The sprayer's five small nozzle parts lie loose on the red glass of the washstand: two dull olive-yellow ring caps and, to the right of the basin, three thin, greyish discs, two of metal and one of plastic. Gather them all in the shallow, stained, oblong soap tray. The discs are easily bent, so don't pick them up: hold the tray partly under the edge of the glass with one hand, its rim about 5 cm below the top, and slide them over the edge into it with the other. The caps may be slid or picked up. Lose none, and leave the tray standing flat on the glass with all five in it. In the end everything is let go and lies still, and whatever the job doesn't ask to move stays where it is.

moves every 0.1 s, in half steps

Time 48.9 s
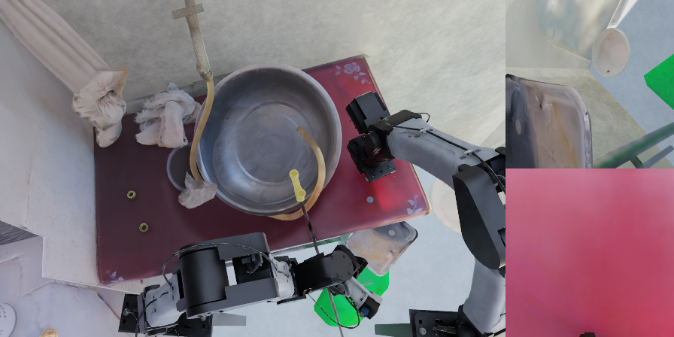C564 R539711344493598517540519410000 L536726288573564525454572449009

R508506469
R514506455
R519506446494498499500
R522506438492498499500
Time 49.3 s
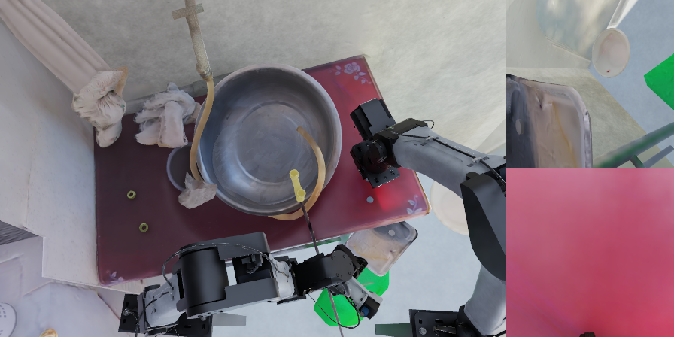C564 R540711340492598519540520411000 L536726288573564525454572449009

R524508437494498499500
R526508435494500499500
R527508431494500497500
R529508431492500497500
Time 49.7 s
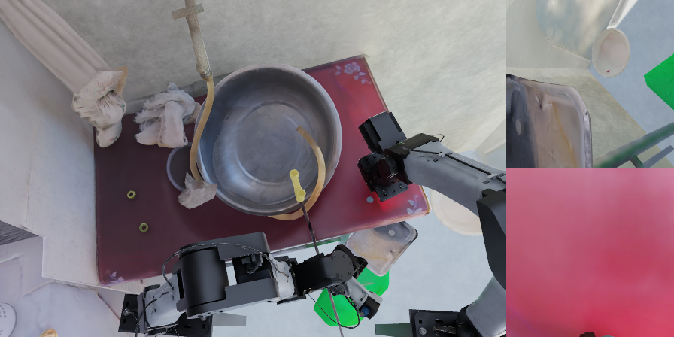C564 R543711332491598519540521411000 L536726288573564525454572449009

R529508429492500497500
R529508431494500497500
R529508431
R529508431490500497500
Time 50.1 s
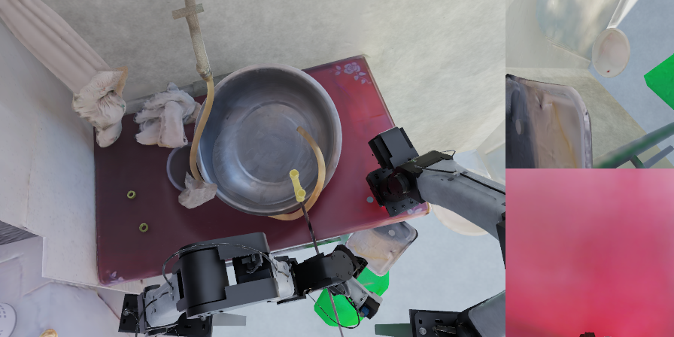C564 R547711323492598519540520411000 L536726288573564525454572449009

R529508431485500494500
R529508433481500492500
R529508433477500491500
R526508435479500491500
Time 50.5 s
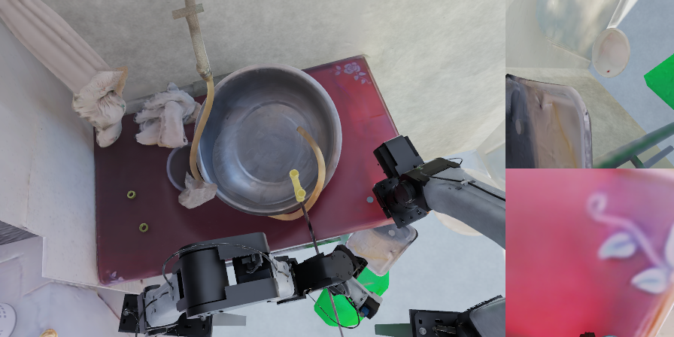C564 R550711317494599512541514410000 L536726288573564525454572449009

R526506439481500492500
R526506437485500494500
R526506439491500495500
R520486450492500497500
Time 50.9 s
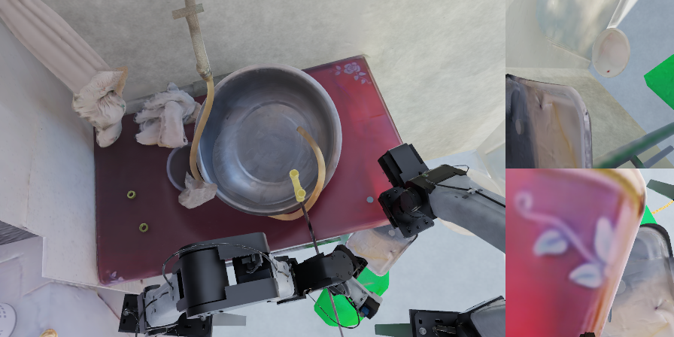C564 R553711309497600506541507409000 L536726288573564525454572449009

R515466464492500497500
R489456511502496500500
R461448554513494506500
R453450569519492508500
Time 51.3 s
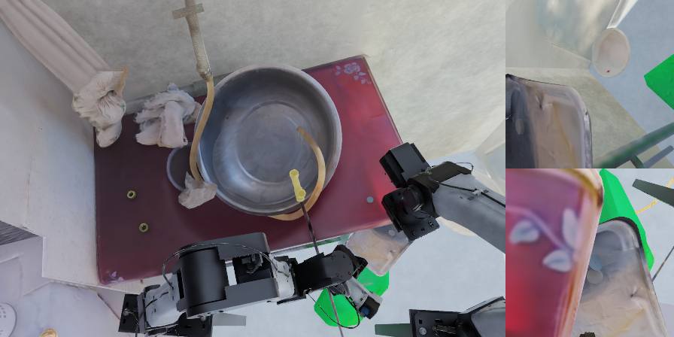C564 R554708307498600502541502409000 L536726288573564525454572449009

R447468570515490508500
R447484566513488506500
R443488569513488508500
R455484555511490507500
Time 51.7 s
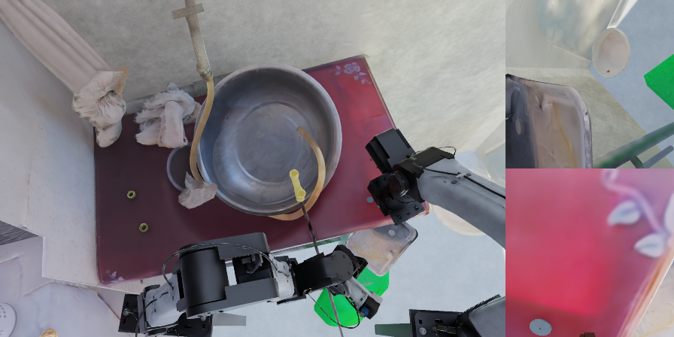C564 R547707316496600507545508411000 L536726288573564525454572449009

R460484547511492505500
R460484545511492505500
R458484547511492505500
R462482544511492505500
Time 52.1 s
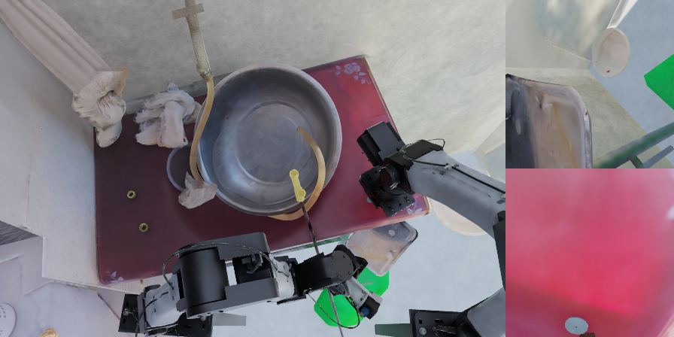C564 R543707322494599509548511413000 L536726288573564525454572449009

R467482538511494505500
R469482534511494505500
R469482534509494505500
R469482534509494505500
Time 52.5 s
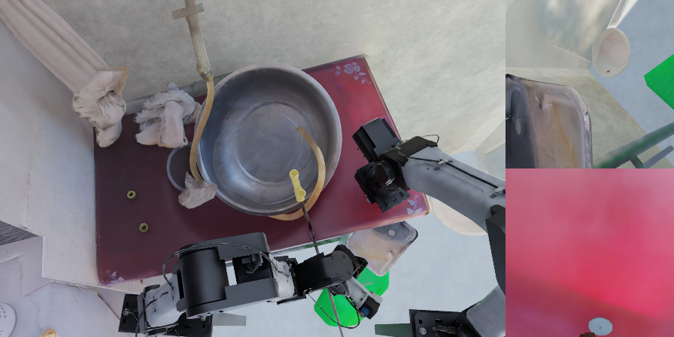C564 R541707324493599511549513414000 L536726288573564525454572449009

R470482532509494505500
R472482529509494505500
R475482525507496505500
R477482521507496505500
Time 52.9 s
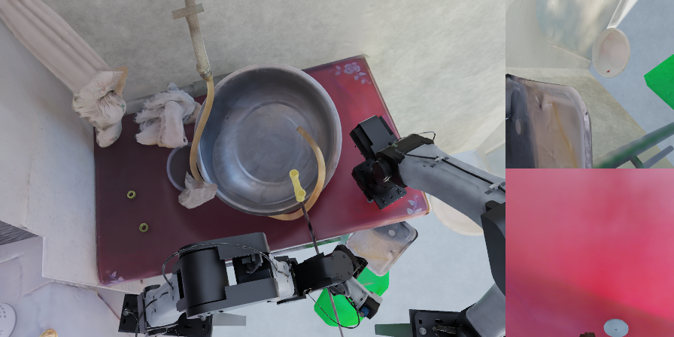C564 R540708326493599512550514414000 L536726288573564525454572449009

R479482520507496505500
R479480520508496503500
R482480518508498503500
R482482518508498503500
R486486514506498503500
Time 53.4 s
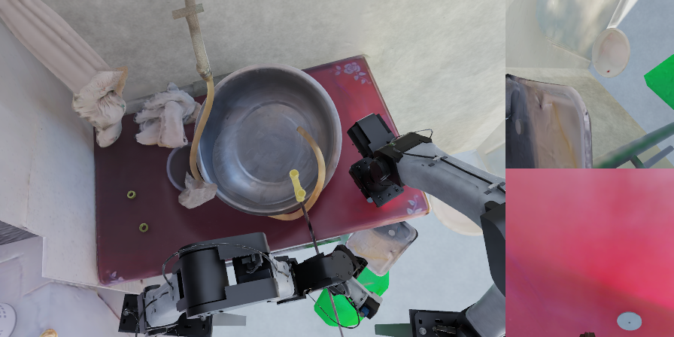C564 R538706328491599514551516415000 L536726288573564525454572449009

R493490509
R495494505
R498496502
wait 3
R499506504
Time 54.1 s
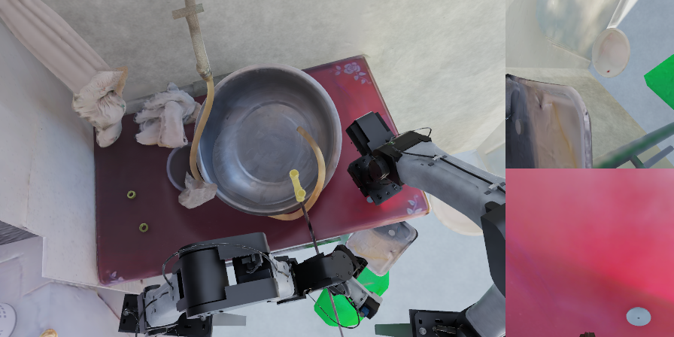C564 R537705328491598515551517416000 L536726288573564525454572449009

R499516506
R500522502
R505530495
R507528491494502497500
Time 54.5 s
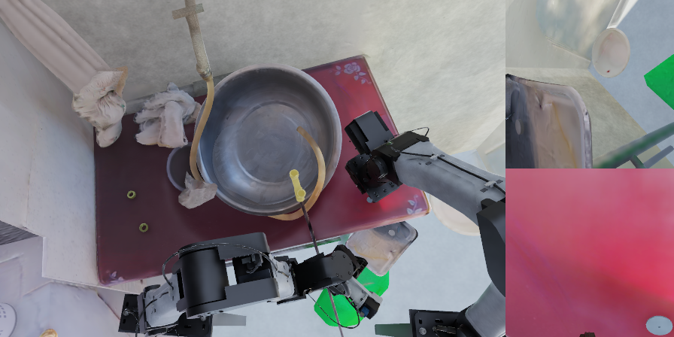C564 R536706331489598518551521416000 L536726288573564525454572449009

R510530485492502497500
R510532483492502497500
R510534483492502497500
R513538479492502497500
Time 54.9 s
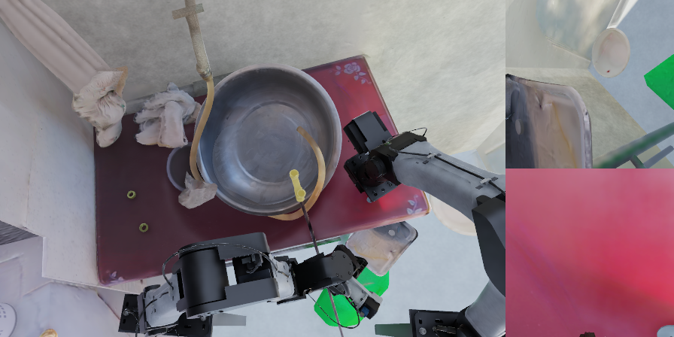C564 R535708332489598519550522417000 L536726288573564525454572449009

R515536476491502495500
R518532472489502495500
R518530470489502495500
R518530472489502495500
R518528472491502495500
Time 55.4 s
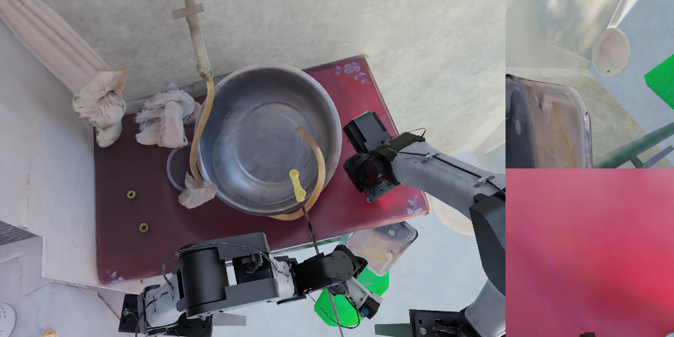C564 R535709332489598519550522416000 L536726288573564525454572449009

R518528472491502495500
R513524477493502495500
R508514487
R505508493
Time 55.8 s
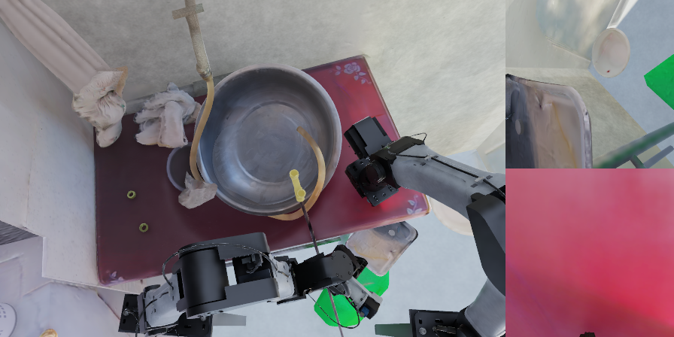C564 R536711330490598516551519416000 L536726288573564525454572449009

R505508493
R512506483
R518504472
R525506461
R531506449494500497500
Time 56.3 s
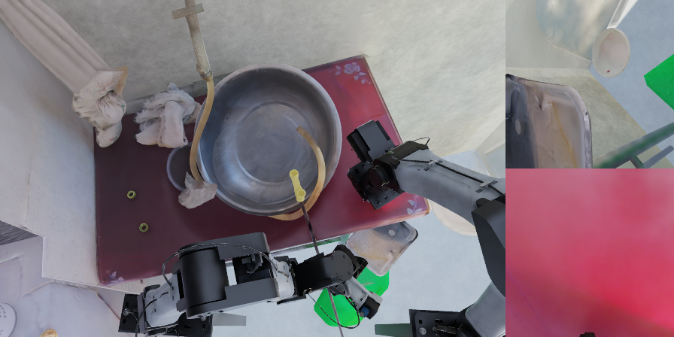C564 R538711328489598517550520416000 L536726288573564525454572449009

R533506444494500497500
R536506440
R538506436493500495500
R539506434489500493500
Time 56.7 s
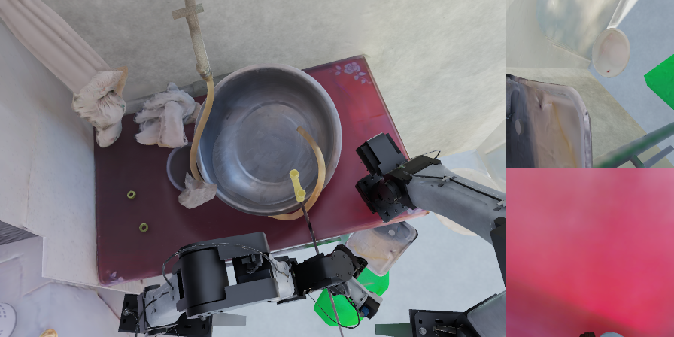C564 R541711320490598517550519416000 L536726288573564525454572449009

R538506438483500490500
R540506439479500487500
R538506442481500490500
R538506442481500490500
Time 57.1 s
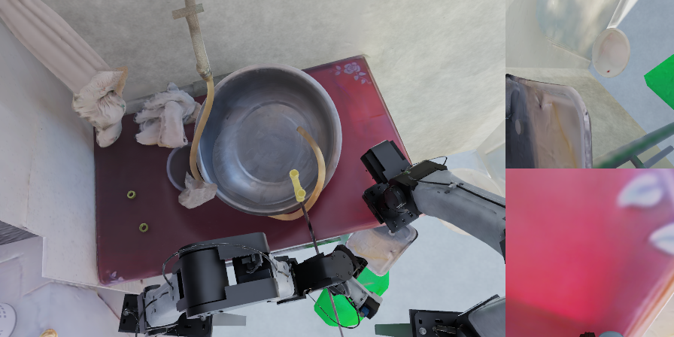C564 R545711313494599509551511415000 L536726288573564525454572449009

R540506442487500490500
R537506446491500493500
R532486456493500495500
R526464469493500495500
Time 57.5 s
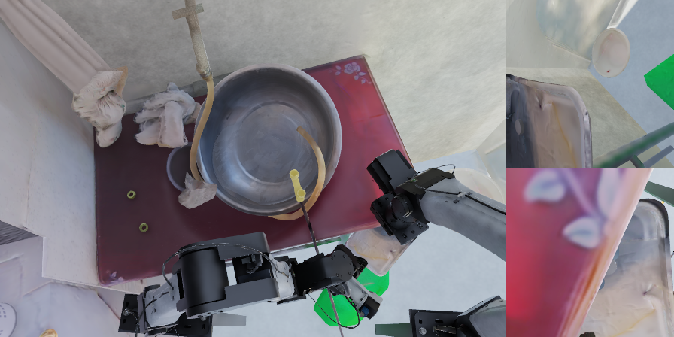C564 R550711305498600501551502414000 L536726288573564525454572449009

R530430502
R531400538510500503500
R533380573517498506500
R534376581519494508500
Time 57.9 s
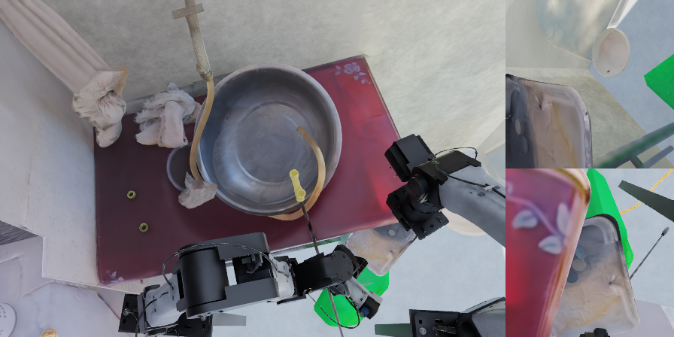C564 R557700306500600496549497413000 L536726288573564525454572449009

R535376575517492506500
R533376571515492506500
R519408555515492506500
R507446537514494504500
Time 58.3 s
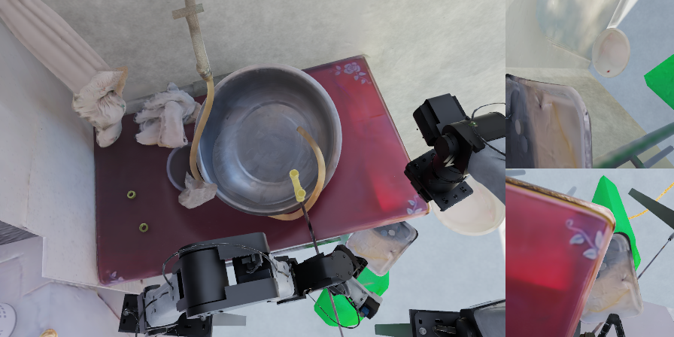C564 R562685315498600501550502413000 L536726288573564525454572449009

R500476514508494503500
R498480512506496503500
R498480512506498503500
R498480512506498503500
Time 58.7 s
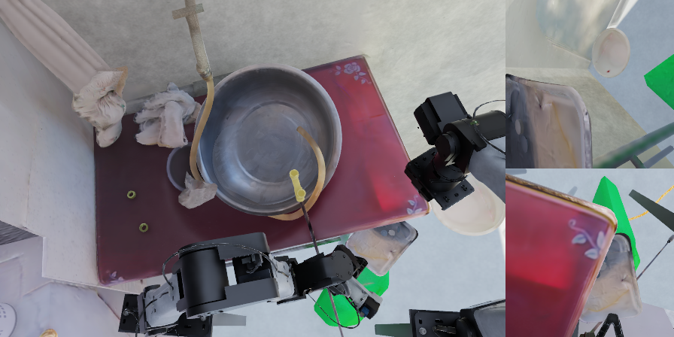C564 R562684315498600501551502414000 L536726288573564525454572449009

R498482512506498503500
R499488508
R500492502
R500494500
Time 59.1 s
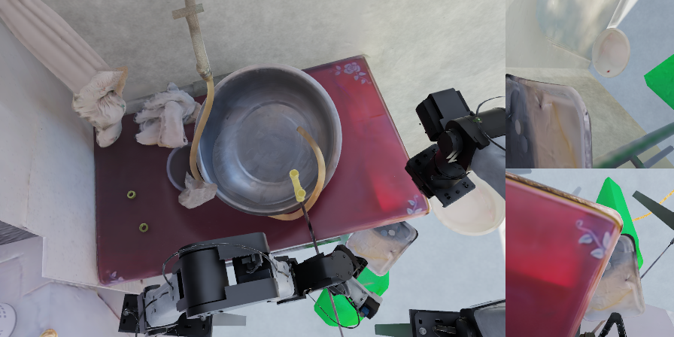C564 R562683316497600503552504415000 L536726288573564525454572449009

R500494502
R500496502
hold
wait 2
L497500490500496500492
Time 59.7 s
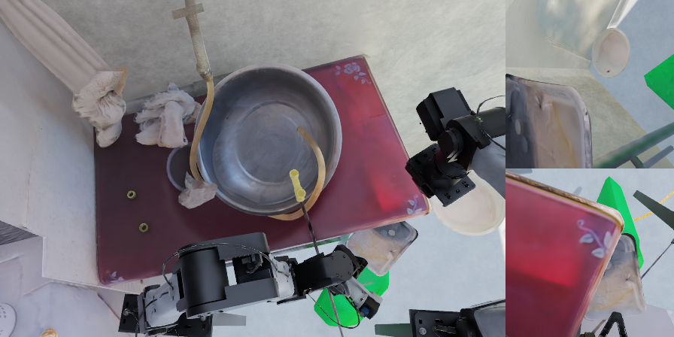C564 R562682316497600503552504415000 L536726288573564525454572449009

L495500477500490500492
L489500458502480500492
L485500440502472500492
L480496431502464500492
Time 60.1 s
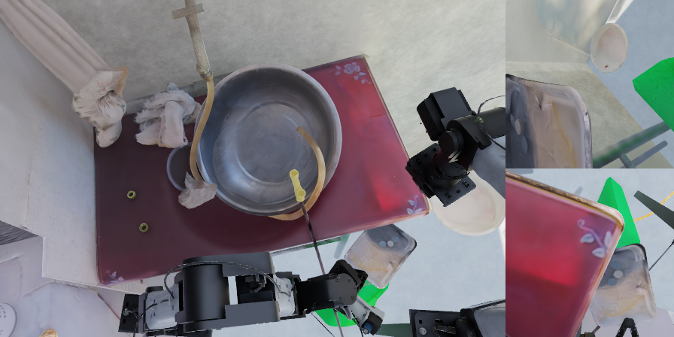C564 R562682316497600503552504415000 L534727279570565530456572447009

L476494434502454498492
L480488463503458494492
L486478466503454490492
L489470458503450490492
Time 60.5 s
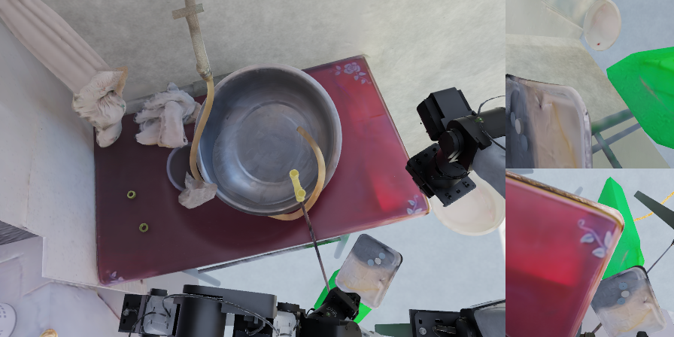C564 R562682316497600503552504415000 L528729268560568542460571442009

L499466464502456486492
L507450461501456478492
L502444466501452480492
L498436471503450480492
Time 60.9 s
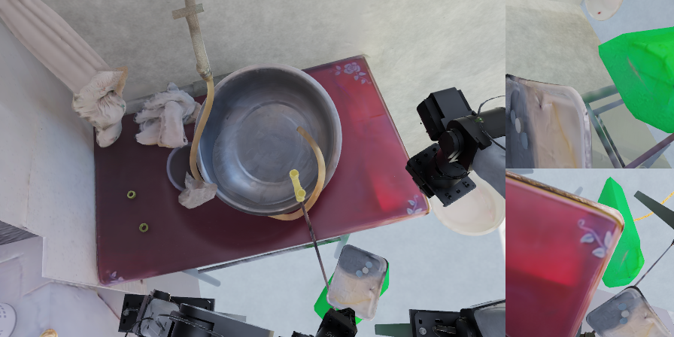C564 R562682316497600503552504415000 L525727260548568555468572439009

L504428466501452474492
L503426474500452472492
L499426480500454470492
L491428489500452472492
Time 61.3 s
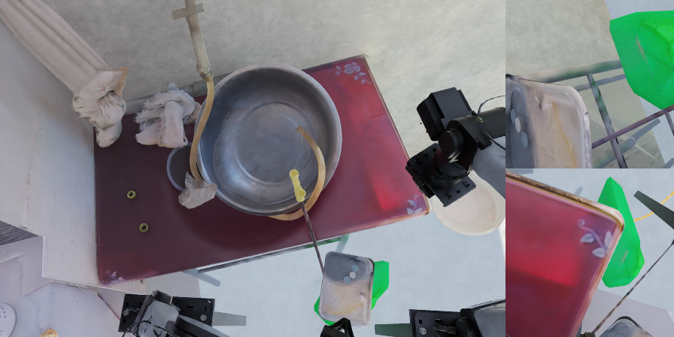C564 R562682316497600503552504415000 L520719256536566566481574436009

L485430492500452472492
L480430499500448470492
L471434504500448470492
L464438512500444472492
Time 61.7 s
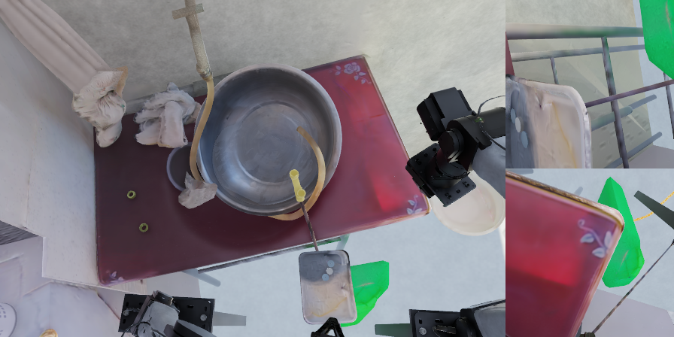C564 R562682316497600503552504415000 L513709257520563575498577436009

L458444517500444472492
L457450523500442472492
L450458528499442474492
L447466536497442475492
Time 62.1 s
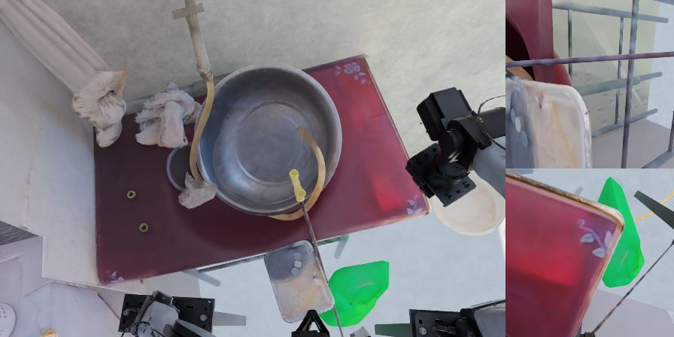C564 R562682316497600503552504415000 L502702261502560580517579441009

L446474546497442477492
L463482536498456484492
L453490540501460490492
L440496547502458496492
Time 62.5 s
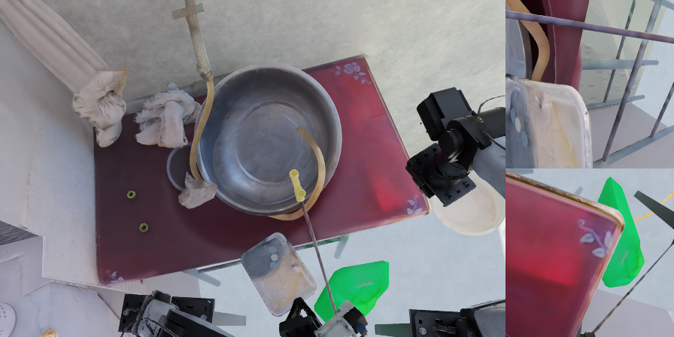C564 R562682316497600503552504415000 L496699267487561578536576446009

L444496543502464498492
L444496547502462496492
L437494549502460498492
L442494545502464500492
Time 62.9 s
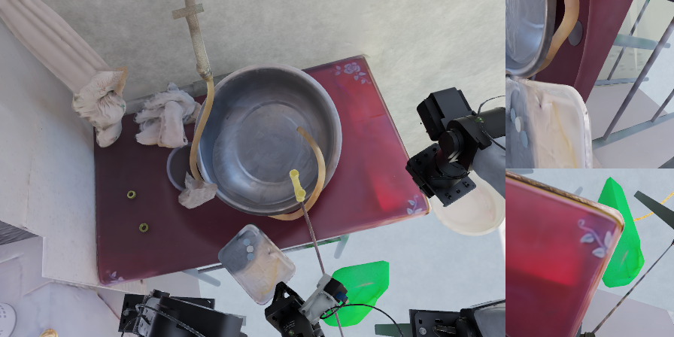C564 R562682316497600503552504415000 L487699275473561574547576455009

L440496547502464500492
L433496550502462500492
L438496547502466502492
L435496548502464500492
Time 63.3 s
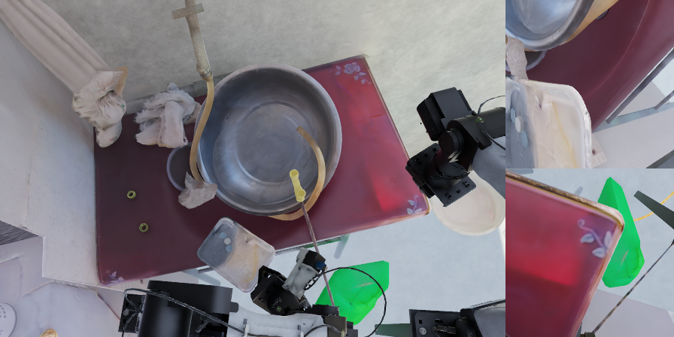C564 R562682316497600503552504415000 L479699282461561568555575464008

L431496548502464502492
L436496546500466502492
L436500546500466500492
L433504548500466500492
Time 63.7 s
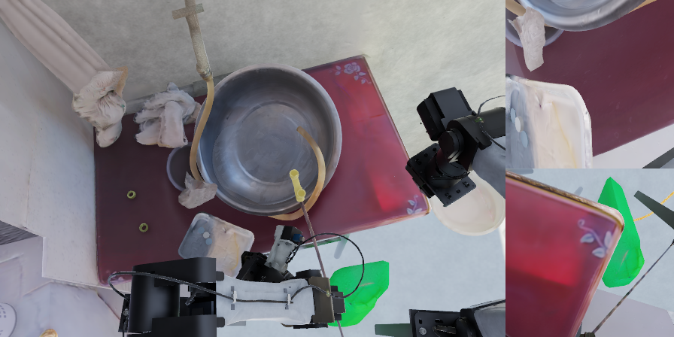C564 R562682316497600503552504415000 L468698290448562558562575476008

L440504543502470502492
L440508543502472502492
L440512543500472502492
L452506532499480504492
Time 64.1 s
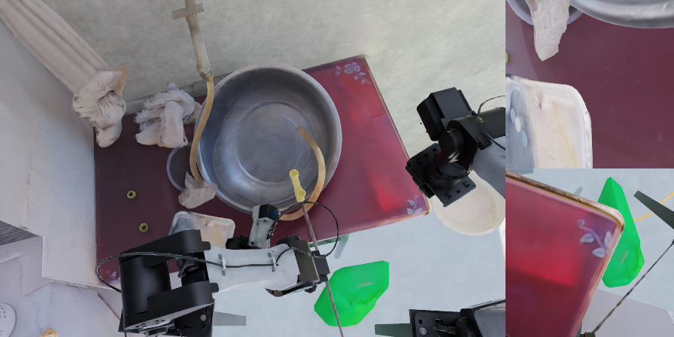C564 R562682316497600503552504415000 L459700297439563548567574488008

L456508529499484506492
L460514527499486504492
L463510526499488506492
L465508522499492508492
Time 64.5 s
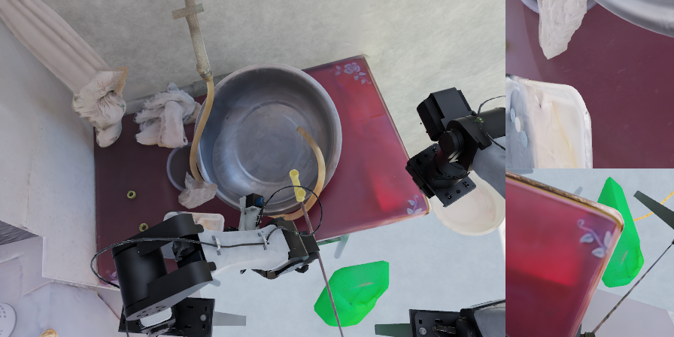C564 R562682316497600503552504415000 L454703301435564541569573494008

L471510521501494508492
L471510521501496508492
L476512515501498510492
L481514510499502510492
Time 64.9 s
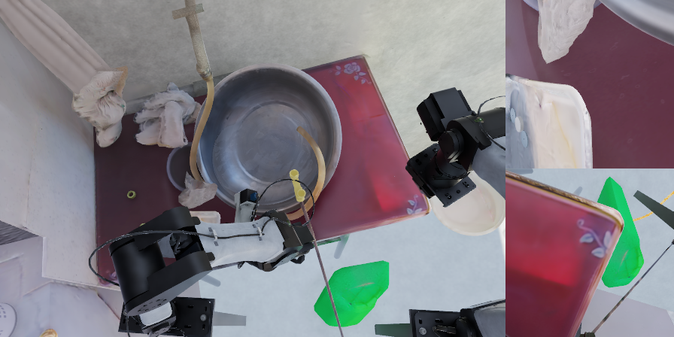C564 R562682316497600503552504415000 L452704303435565539570571497008

L483516506498502512492
L483518504498504514492
L483520504498502514492
L481518504498502514492
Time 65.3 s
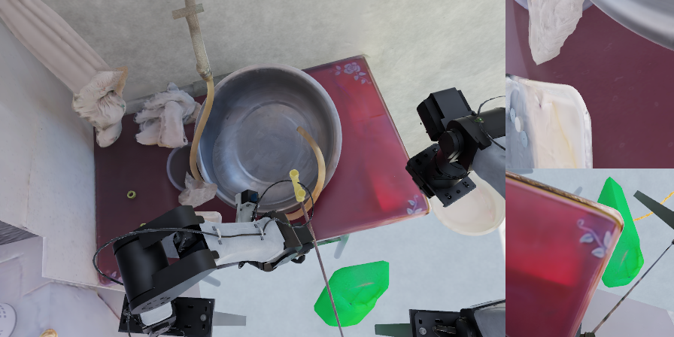C564 R562682316497600503552504415000 L453707303435566539570571497008

L481514504498502514492
L482510502498502514492
L481508504498502514492
L483506504498502512492
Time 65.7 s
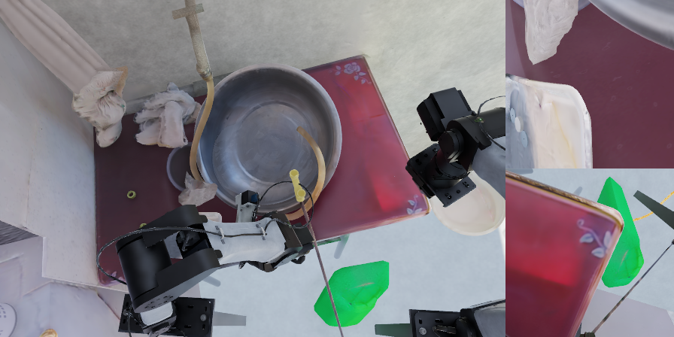C564 R562682316497600503552504415000 L453707303435565539570571497008

L483506504498502512492
L481506504498502512492
L486504502499502510492
L492502503499502506492
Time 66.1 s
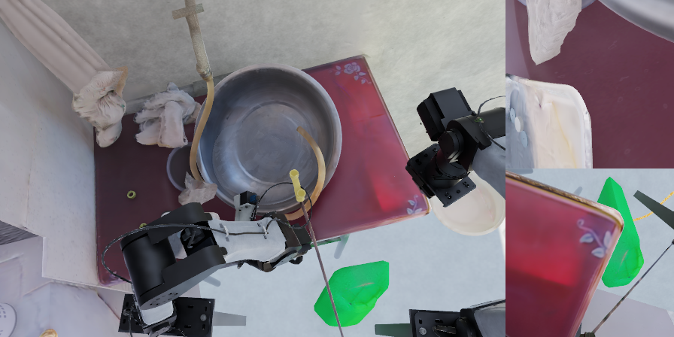C564 R562682316497600503552504415000 L451708303433563539567574496008

hold
hold
hold
hold
